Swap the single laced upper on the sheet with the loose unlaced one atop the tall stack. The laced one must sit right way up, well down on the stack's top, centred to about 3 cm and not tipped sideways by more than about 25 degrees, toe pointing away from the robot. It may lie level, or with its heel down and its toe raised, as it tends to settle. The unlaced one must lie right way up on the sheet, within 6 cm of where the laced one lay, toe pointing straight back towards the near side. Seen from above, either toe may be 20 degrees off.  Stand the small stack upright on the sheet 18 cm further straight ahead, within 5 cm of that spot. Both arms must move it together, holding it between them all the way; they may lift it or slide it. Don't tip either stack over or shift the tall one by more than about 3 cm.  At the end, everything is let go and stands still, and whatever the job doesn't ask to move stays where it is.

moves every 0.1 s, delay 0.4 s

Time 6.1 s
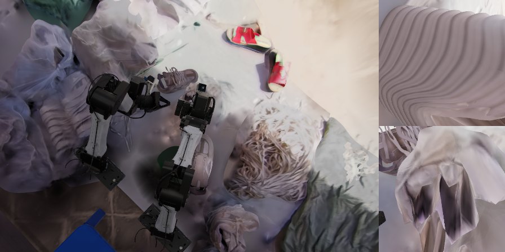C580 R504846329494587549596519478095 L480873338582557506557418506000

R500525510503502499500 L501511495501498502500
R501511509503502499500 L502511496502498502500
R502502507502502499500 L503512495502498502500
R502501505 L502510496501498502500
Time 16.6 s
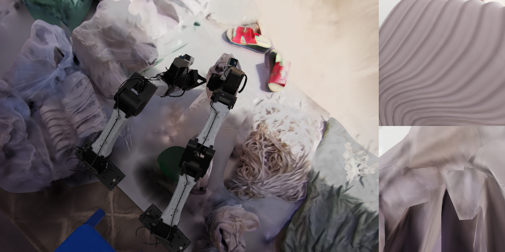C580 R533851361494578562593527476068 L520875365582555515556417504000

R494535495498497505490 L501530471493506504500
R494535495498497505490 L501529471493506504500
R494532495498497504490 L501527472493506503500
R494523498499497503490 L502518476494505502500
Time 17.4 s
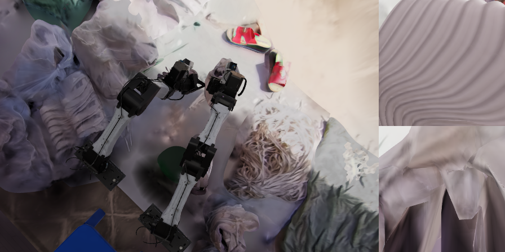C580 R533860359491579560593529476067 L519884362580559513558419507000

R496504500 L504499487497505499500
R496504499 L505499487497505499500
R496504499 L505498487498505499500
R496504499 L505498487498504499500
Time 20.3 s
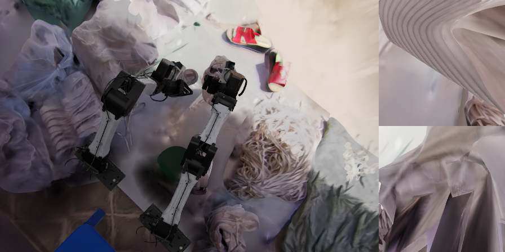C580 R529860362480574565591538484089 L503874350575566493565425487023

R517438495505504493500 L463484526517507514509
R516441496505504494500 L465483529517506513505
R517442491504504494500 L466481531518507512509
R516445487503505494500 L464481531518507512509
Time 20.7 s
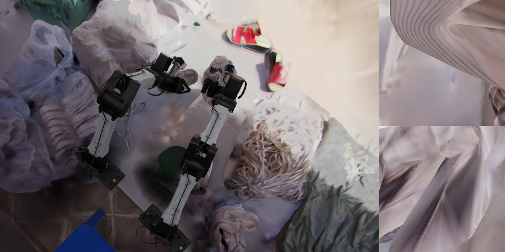C580 R528860357481578560592536482094 L498870352567574491566435463039

R515452483501505495500 L464482530517506512505
R518456476500508495500 L464483530517506512508
R521459470498511494500 L465484530517506512508
R523463463496513494500 L464484530517507512500
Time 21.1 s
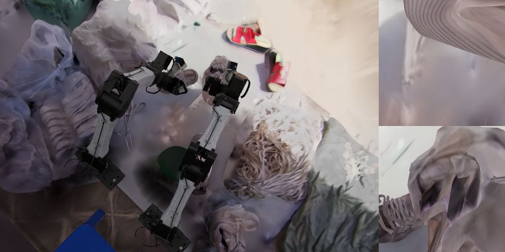C580 R530846355484576563592534482094 L494870353560580490565445449052

R522469474498512494500 L468483530515503510500
R523470474498512493500 L468483530515503510507
R523472470497513493500 L467483530516504510507
R523471463496515494500 L465484531517505511500
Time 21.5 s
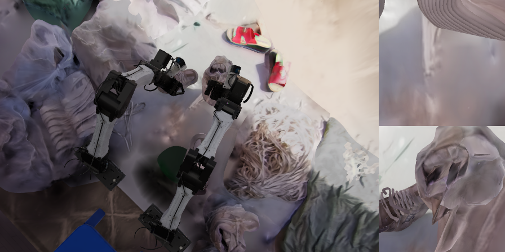C580 R532836347487577562592533478094 L490870353552585491562455436062

R522471472498513494500 L468484530515503509500
R523469471498513493500 L467485529515503510508
R523470468497514493500 L466487528515504510508
R522473459495515494500 L464488528516505511500
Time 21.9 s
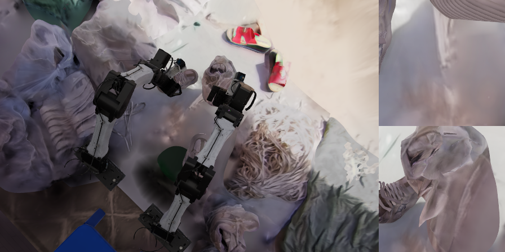C580 R535831338493580560590530470094 L486870354546588493557464426068

R521476468497513494500 L466487526513502510500
R521475467497513494500 L464488525513503511507
R520477464497513494500 L463490524514503511507
R520478457495514495500 L461491524515505512500
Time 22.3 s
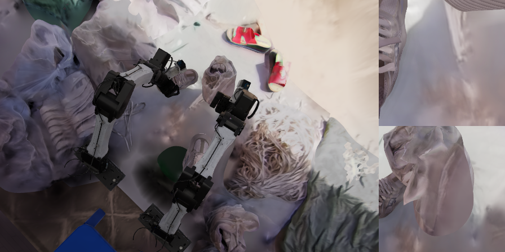C580 R538825330500582558589527462094 L484871356542591496552472419075

R519479466497512495500 L464489524513502510500
R520478465497512494500 L465489527514503510506
R517481462497512494500 L464488528516504510506
R517483454496513494500 L462490527517505511500
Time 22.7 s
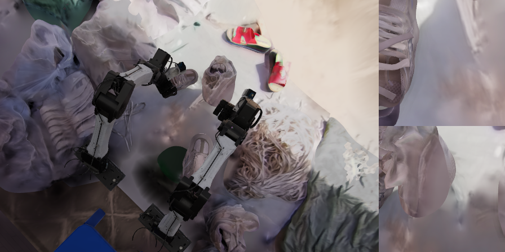C580 R542820318507584553585523453094 L481872357536593500544483412082

R517483464497511494500 L465488525514502510500
R518482464497511494500 L466488527515503510507
R517484462497511494500 L465487528516503510507
R516487453496511494500 L463489527516505511500
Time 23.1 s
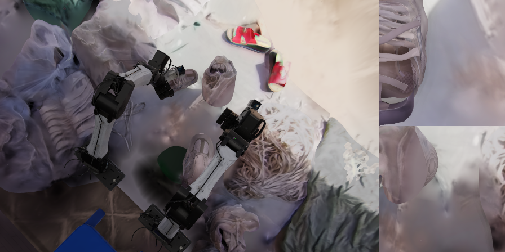C580 R545817309511585551582521446094 L478873358531595503537491407087

R515486462497510494500 L466487527514502509500
R516485463497509493500 L470485527512499507500
R515487462497508493500 L473484526510496505500
R515490454496509494500 L474483524509494505500
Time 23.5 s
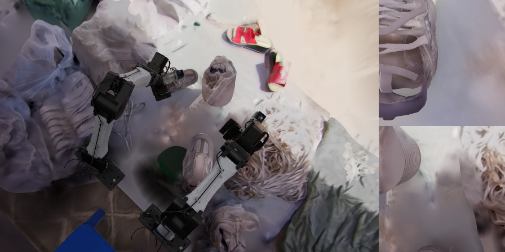C580 R548814297517587547577518438094 L474875358525596508526502403094

R514490462496508494500 L475483523508494504500
R514488462496508493500 L475483522507493504500
R513489460496508493500 L479485519506494503500
R513491453496508494500 L486492511504496503500
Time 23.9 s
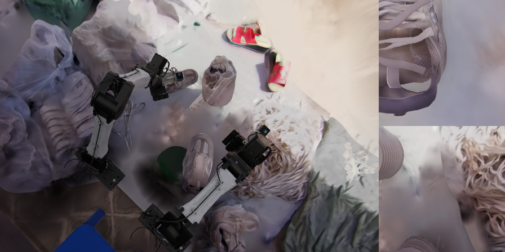C580 R550812285521587544572516433094 L472876359523597512520507402094

R513490462496507494500 L494499502
R513490462496507494500 L498503498
R512491460496507494500 L500502497
R511492452495508495500 L501502498
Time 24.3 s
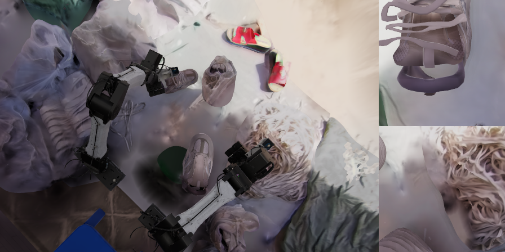C580 R552811276525588541569513429094 L467872364521596518524513404094

R511491461496507495500 L502502498
R510490463496506495500 L502502498
R509492461495506495500 L502502498
R509493456495507496500 L501502498
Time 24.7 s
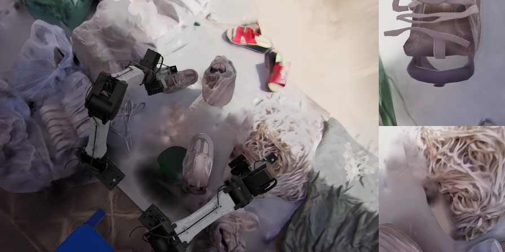C580 R554810265529588537565511425094 L465871366518596521526516405094

R508492462496507496500 L501502498
R507492469496505496500 L500502499
R505494474497504496500
R505494474497504496500 L500502499
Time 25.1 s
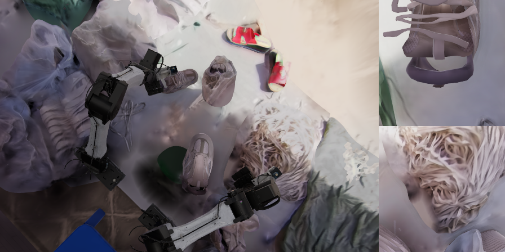C580 R557809251534588533559507420094 L465871366518596520525516404094

R505494475497504496500
R505492480497503496500
R504493484498503497500
R503494486498503497500
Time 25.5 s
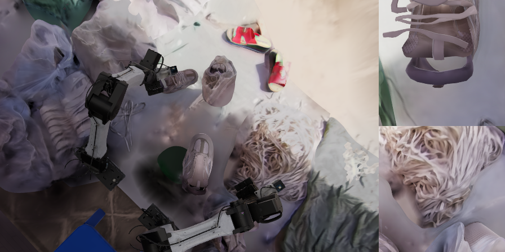C580 R559809242536589529555505417094 L465871366518596520525516404094

R503493486498503497500
R503493486498503497500
R504493486498503497500
R503493488498503497500
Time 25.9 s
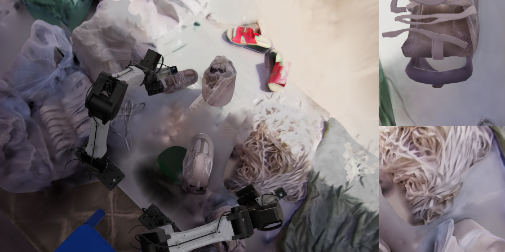C580 R560808237538589527553503415094 L466871366518596520525515404094

R503493492498502497500
R502493494499502497500
R502493494499502497500
R502493494499502497500
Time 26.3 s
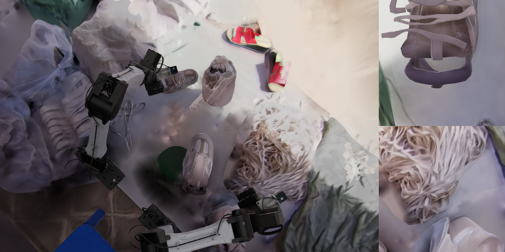C580 R560808234538589526552503415094 L466871365519596520525515404094

R502494494499502498500
R502495495499502498500
R502497496
R502497497
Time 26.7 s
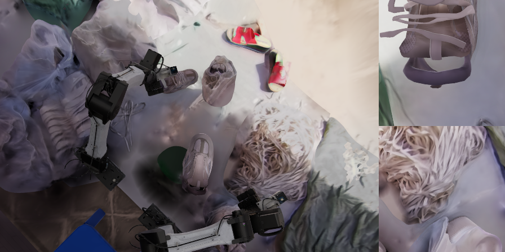C580 R560808233539588526552502415094 L466872365518596520525515404094

R502498498
R502498498
R502498499
R502498499
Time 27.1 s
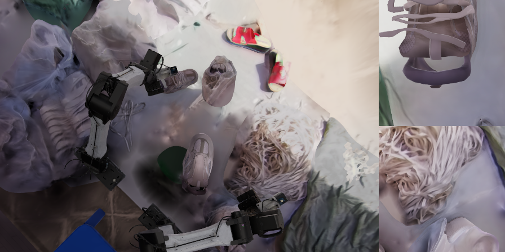C580 R561807232540588526552502414094 L466872365518596520525515404094

R501498500
R501498500
R501498501
R501498501
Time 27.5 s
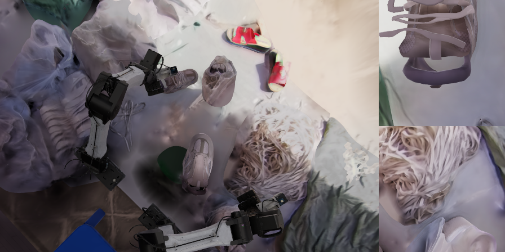C580 R561807232540588525551501414094 L466872365518596520525515404094

R501498501
hold
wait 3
L503514503
L507528507
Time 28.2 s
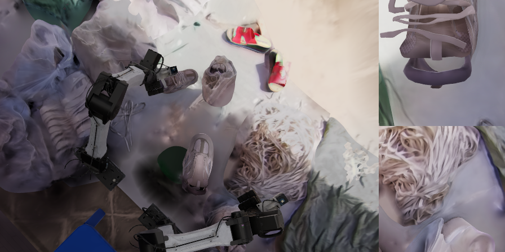C580 R561806232541588525551500414094 L466872365519596520525515404094

L509539509
L510542510
L512538512
L513529514503500498500
L513524514504500498500
L511520511503500498500
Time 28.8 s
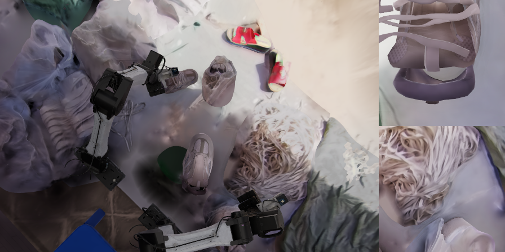C580 R561806232541588525551500414094 L466881366517597517525513404094

L509518509503500498500
L507513506
L506511505
L506509505
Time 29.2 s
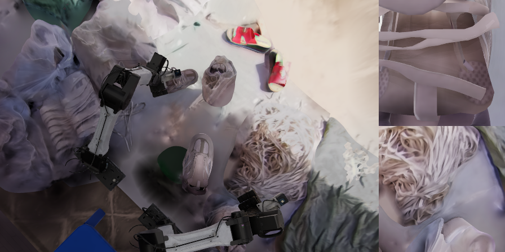C580 R561806232541588525551501414094 L468892369517597517524513404094

L507509505
L506509503
L505509502
L504509502
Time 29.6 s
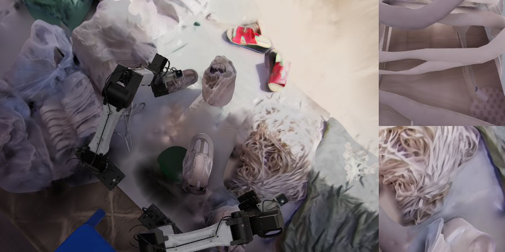C580 R561806232541588525551501414094 L470897370518597518524513404094

L504509503
L504506503
L503503503
L502501502
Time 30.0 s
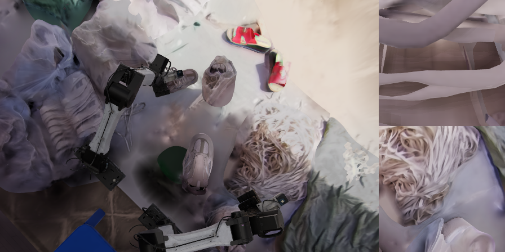C580 R561806232541588525551501414094 L471900371518597518523514404094

L502500502
L502500501
L501500501501499499460
L501501500500499500460
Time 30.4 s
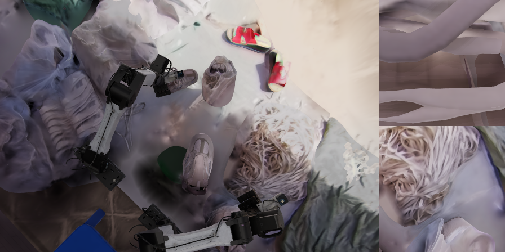C580 R561806232541588525551501414094 L471902372518597518523514404094

L500501499500499500460
L500501499500500500460
L500501499500500500460
L500501499500500500460
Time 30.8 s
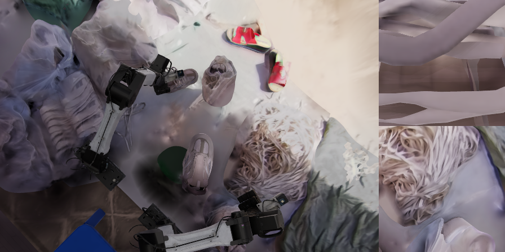C580 R561806232541588525551501414094 L472902372519596519524515404075

hold
hold
hold
hold
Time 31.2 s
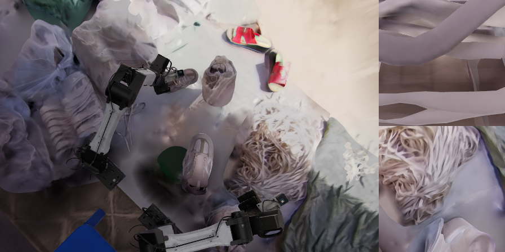C580 R561806232541588525551501414094 L472902372519596520525515404072

L501487497
L502473495
L501466485499493500490
L502461476498486499490
L502462476499479497490
L502467479501474496490
L500474481501471496490
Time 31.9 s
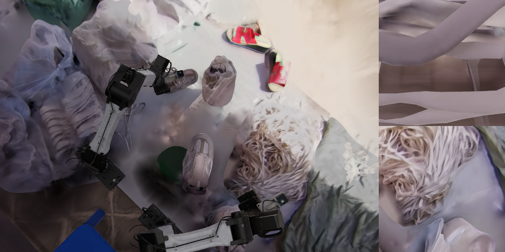C580 R561806232541588525551501414094 L471902370519596519525514404072

L499478481501470496490
L500479481502469496490
L501478482503469495490
L503481484504470495490
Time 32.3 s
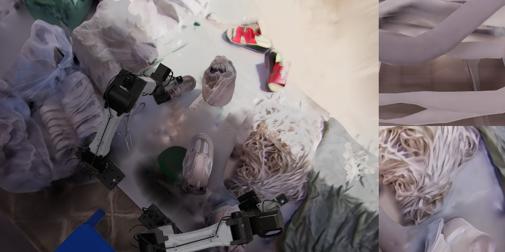C580 R561806232541588525551501414094 L471897359515598516538509408072

L504486488504473495490
L504488496504478496490
L505493504505485496490
L506496511505490497490
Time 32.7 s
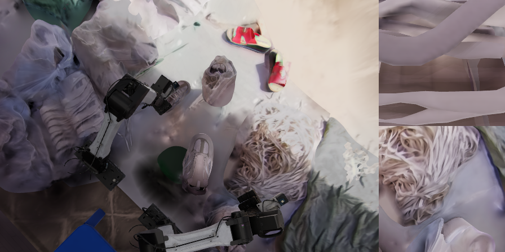C580 R561806232541588525551501414094 L469896344511598515563505423072

L505499512506494498490
L503502509504496499490
L501505506503497500490
L500505506503498501490
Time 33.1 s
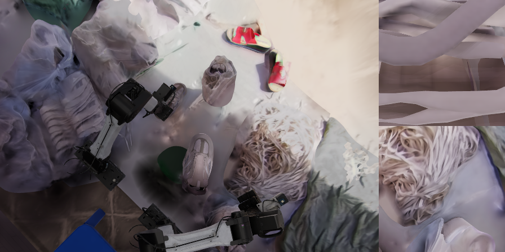C580 R561806232541588525551501414094 L469896339510598516577503436072

L501505508503499501490
L501504509503499501490
L501502509503499500490
L501499509503499500490
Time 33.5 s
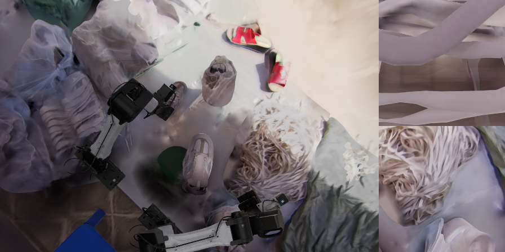C580 R561806232541588525551501414094 L470898339511598518579502438072

L501497509503499500490
L500497508
L500497508
L500497508
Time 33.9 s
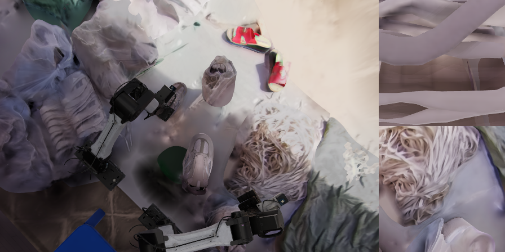C580 R561806232541588525551501414094 L470901339511598518579503439072

L500497507
L499498505
L499498503
L499498501
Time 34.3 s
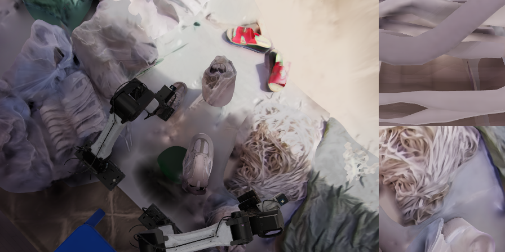C580 R561806232541588525551501414094 L470901340511598519579503439072

L500498501
hold
hold
L500499500500500500524
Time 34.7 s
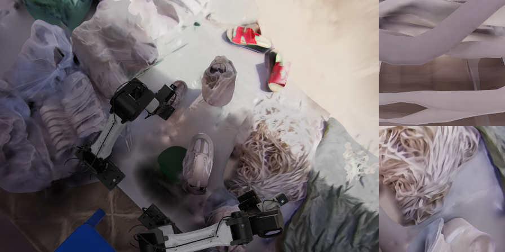C580 R561806232541588525551501414094 L471900341511597520579504439072

L500499500500500500524
L500499500500500500521
hold
hold
hold
